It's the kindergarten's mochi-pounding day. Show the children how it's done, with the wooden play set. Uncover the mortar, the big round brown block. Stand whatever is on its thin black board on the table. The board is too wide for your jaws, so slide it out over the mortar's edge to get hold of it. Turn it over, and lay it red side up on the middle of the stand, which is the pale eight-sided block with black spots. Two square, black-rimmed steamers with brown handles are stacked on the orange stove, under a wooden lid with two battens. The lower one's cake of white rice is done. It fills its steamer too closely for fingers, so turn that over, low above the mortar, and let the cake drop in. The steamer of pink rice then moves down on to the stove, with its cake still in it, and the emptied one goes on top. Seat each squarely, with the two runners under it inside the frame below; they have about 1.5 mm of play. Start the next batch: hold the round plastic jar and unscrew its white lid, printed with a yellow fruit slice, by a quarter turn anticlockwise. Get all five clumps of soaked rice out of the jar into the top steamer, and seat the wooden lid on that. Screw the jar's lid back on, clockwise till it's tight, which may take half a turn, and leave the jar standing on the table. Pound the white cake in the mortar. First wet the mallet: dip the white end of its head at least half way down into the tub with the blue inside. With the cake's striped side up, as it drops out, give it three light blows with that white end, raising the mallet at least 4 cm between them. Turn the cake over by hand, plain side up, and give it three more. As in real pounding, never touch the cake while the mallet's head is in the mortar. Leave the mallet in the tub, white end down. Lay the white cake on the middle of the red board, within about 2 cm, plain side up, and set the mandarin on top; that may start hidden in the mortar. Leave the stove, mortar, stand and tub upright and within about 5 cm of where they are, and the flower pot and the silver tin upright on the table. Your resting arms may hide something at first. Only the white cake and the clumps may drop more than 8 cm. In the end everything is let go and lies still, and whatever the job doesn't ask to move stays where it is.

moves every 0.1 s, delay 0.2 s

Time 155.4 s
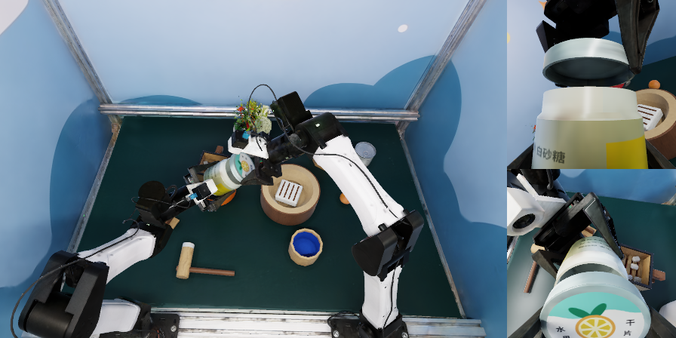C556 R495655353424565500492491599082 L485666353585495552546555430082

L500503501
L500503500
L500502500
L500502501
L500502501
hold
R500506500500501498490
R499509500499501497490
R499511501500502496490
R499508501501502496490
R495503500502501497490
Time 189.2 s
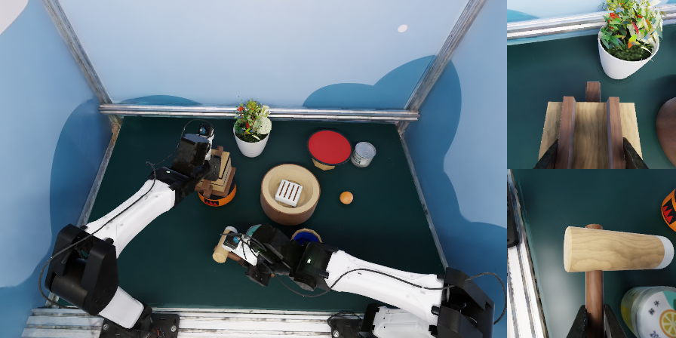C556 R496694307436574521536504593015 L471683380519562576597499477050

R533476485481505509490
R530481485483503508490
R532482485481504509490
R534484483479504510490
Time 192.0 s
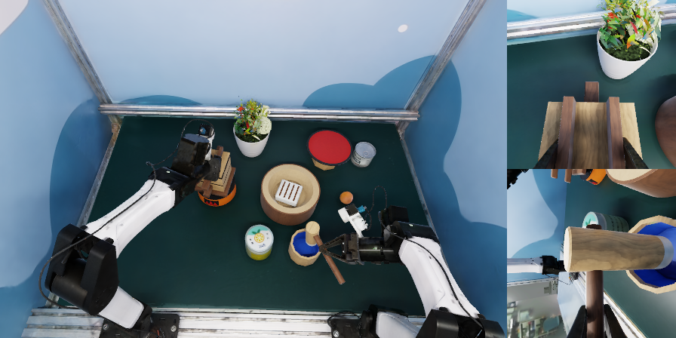C556 R548689313411542515544589515015 L472683380519562576597498477050

R494480495499499511490
R494482495499500510490
R495487495498500508490
R496491496498500506490
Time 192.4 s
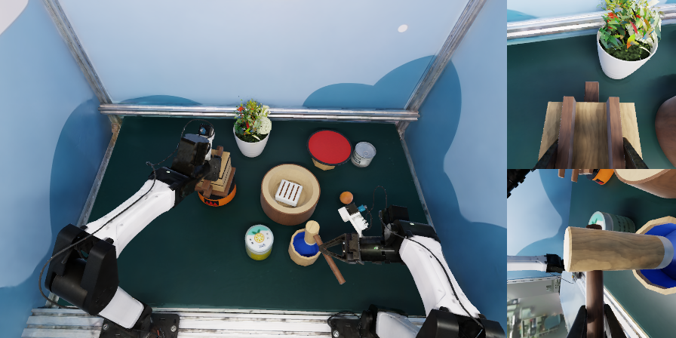C556 R547687313409539515541590517015 L472683380519562576597498477050

R498494498499500503490
R499497499
hold
hold
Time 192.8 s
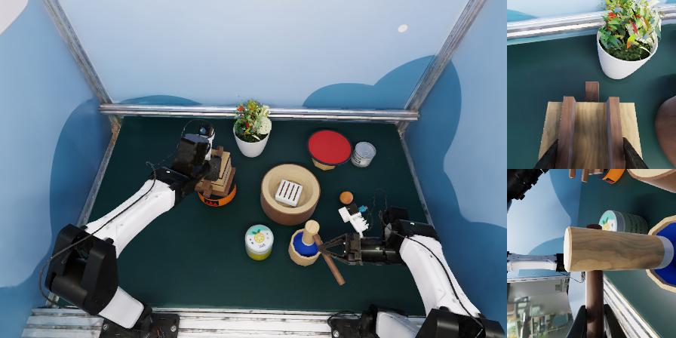C556 R546684311407533514535592515015 L472683380519562576597498477050

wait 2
R501511499499501500490
R502521497498501501490
R502534496498501502490
R502543496497501503490
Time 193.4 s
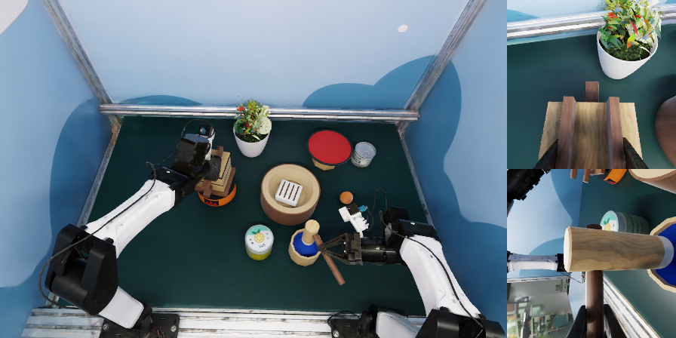C556 R546684312407533514535592515015 L472683380519562576597498477050

R501546498
R501545500
R500538501504500500490 L500501500
R500532501505500499490 L500502500
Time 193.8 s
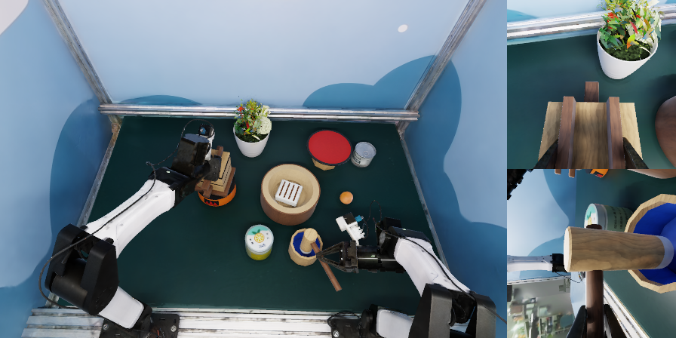C556 R547696310406531513532594510015 L472683380519562576597498477050

R501518503505500499490 L500504501499500500490
R501507505 L500506501
R501503503 L501506501498500501490
R500503501 L501507501
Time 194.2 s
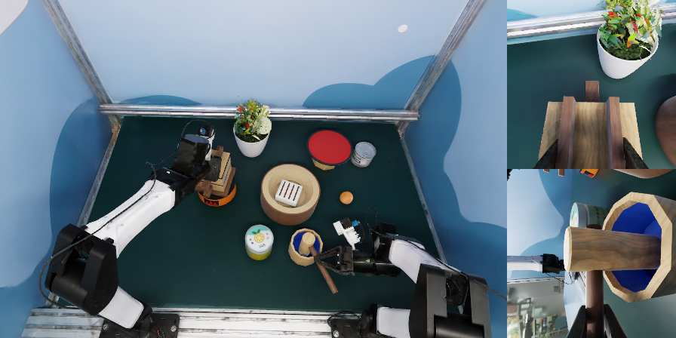C556 R547704311406531515533593513015 L472683380519562576597498477050

R500503500 L501507501
R500503499 L500507502
R500491499 L500507501
R500478499500500500490 L500507501
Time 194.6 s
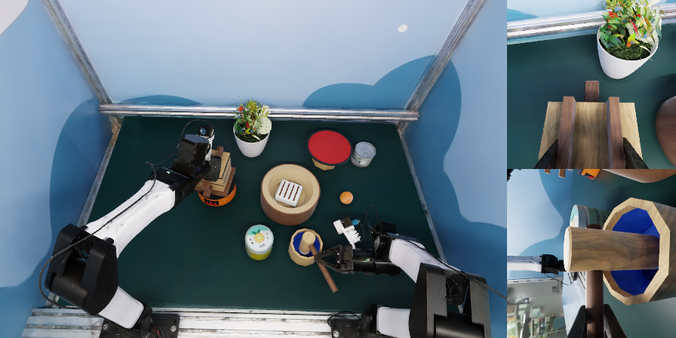C556 R547704311406531515533593514015 L472683380519562576597498477050

R499464498 L501507501
R498457496 L501505501
R496461492496499501490 L500502501
R494465499494501502490
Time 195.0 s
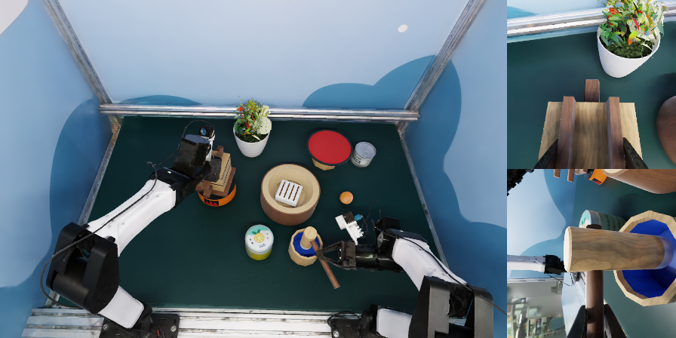C556 R547696313406531516534592519015 L472685380519563575597499477050

R492466508494502502490
R492470512496503501490
R491474524497506501490
R489480533497509500490
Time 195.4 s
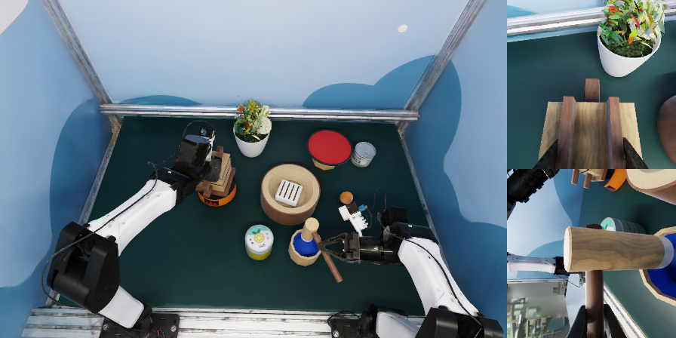C556 R546684314407531517534592519015 L472685380519563575597499477050

R488482542497511499490
R493486537499510498490
R494488544500512498490
R493489549501513498490
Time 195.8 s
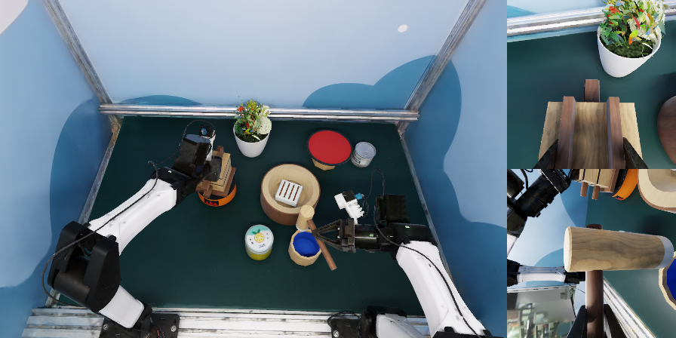C556 R542678320406530519533594513015 L472685380519563575597499477050

R489489555501514498490
R493490547503512497490
R494488550505513497490
R494487550506514497490
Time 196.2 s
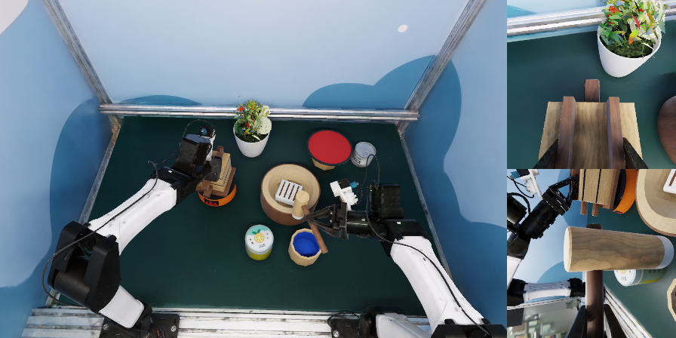C556 R538676330408530524532594506015 L472685380519564575597499477050

R492488551507514498490
R494489547507513498490
R497488540508512498490
R499487536509511498490
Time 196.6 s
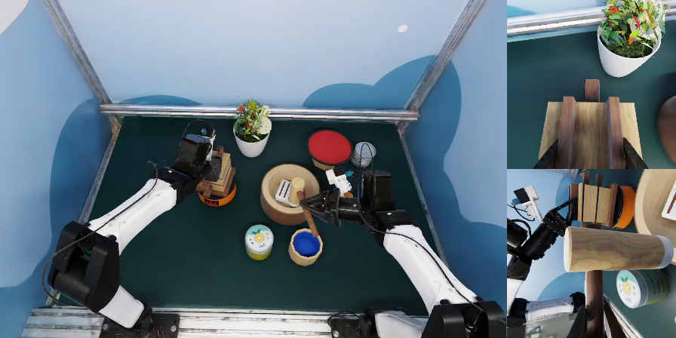C556 R535675340410532529533594501015 L472685380519564575597499477050

R499487533509510498490
R498489531509509498490
R499490530509509498490
R499489528509508498490
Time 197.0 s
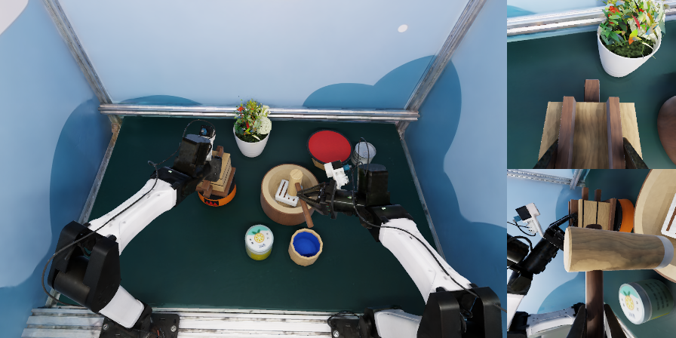C556 R534675346411532534533594498015 L472685380519564575597499477050

R499489527509508498490
R499487527509508498490
R499488526509508498490
R501488523509507498490
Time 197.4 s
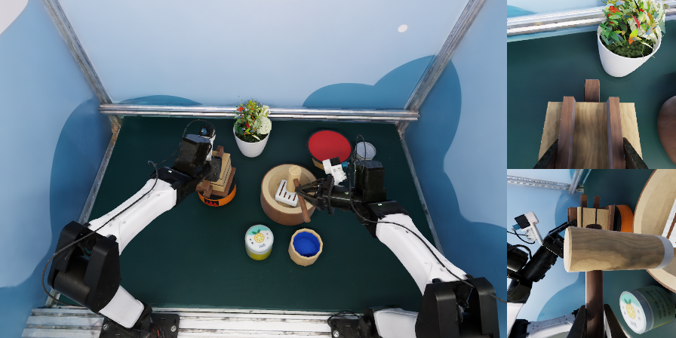C556 R533675349412533535534594497015 L472685380519564575597499477050

R502488521510507498490
R502488519510506499490
R502489518510506499490
R502489518509506499490
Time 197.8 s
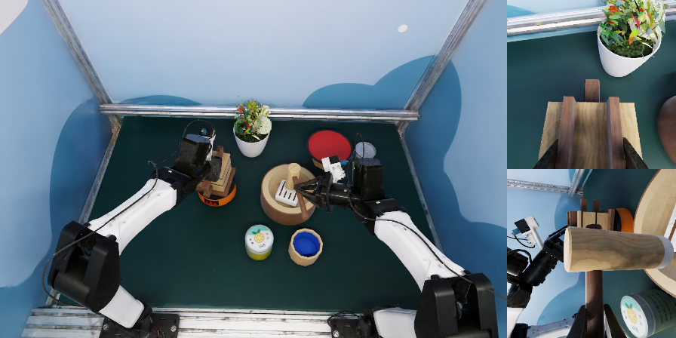C556 R533675351413533537534594496015 L472685380519564575597499477050

R502490517509506498490
R502491515508505498490
R501491512507504499490
R501493509506502500490
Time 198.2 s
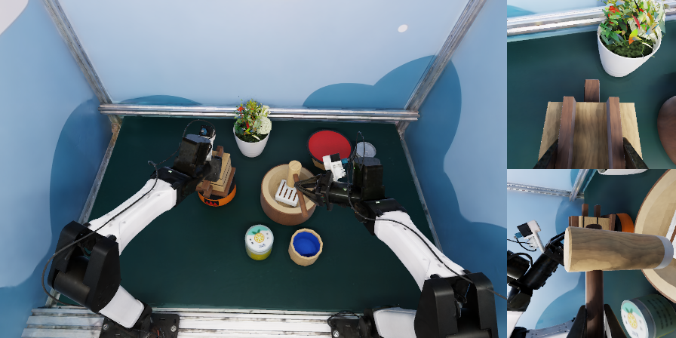C556 R533674352414533540535594498015 L472685380519564575597499477050

R500495505504501500490
R500497502
hold
hold
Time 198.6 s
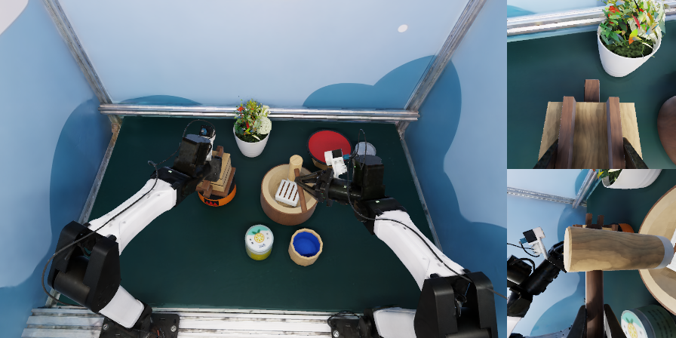C556 R534673355416531544536593502015 L472685380519564575597499477050

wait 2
R499515497499500500490
R499530495498499500490
R499545493496499500490
R500548492494499499490
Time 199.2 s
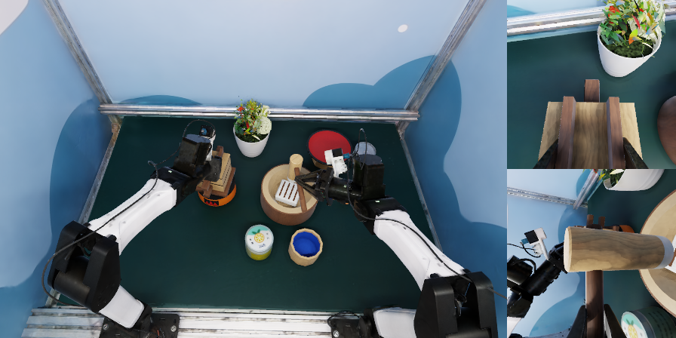C556 R533673356416530544535593503015 L472685380519564575597499477050

R500546493495499500490
R500539495
R500538495
R500537494
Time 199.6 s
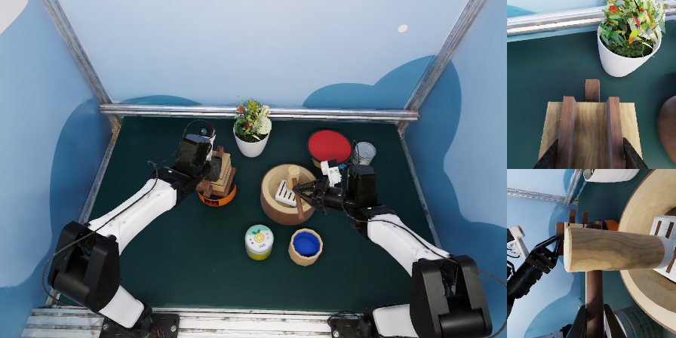C556 R533686355416533543536593499015 L472685380519564575597499477050

R500530494
R501532492
R502531490495501499490
R503532488492501498490
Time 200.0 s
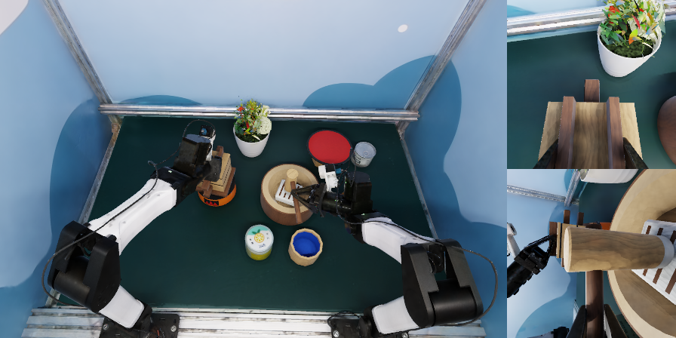C556 R533691356415529544535594505015 L472685380519564575597499477050

R503506489491501498490
R502481492491501498490
R503459491490501498490
R502439492493501499490
